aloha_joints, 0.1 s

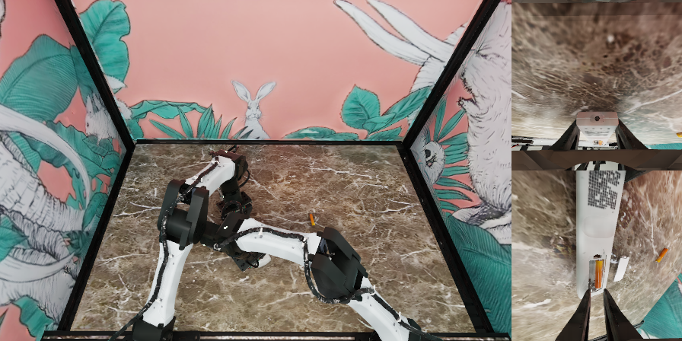R joints 65 138 118 -81 24 29, 244 51 46, 28 -32 -91, 55 -72 42, 18. L joints -24 139 114 -80 16 -50, 365 116 17, -33 -18 -93, 52 -85 -2, 48. Camera -109 61 881, 63 0 -78, 1 -100 0
[-0.426, 2.429, 1.998, -1.393, 0.286, -0.874, 0.53, 1.137, 2.401, 2.059, -1.405, 0.411, 0.507, 0.20]

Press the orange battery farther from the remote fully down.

[-0.429, 2.427, 1.975, -1.360, 0.262, -0.881, 0.33, 1.137, 2.403, 2.072, -1.415, 0.410, 0.507, 0.19]
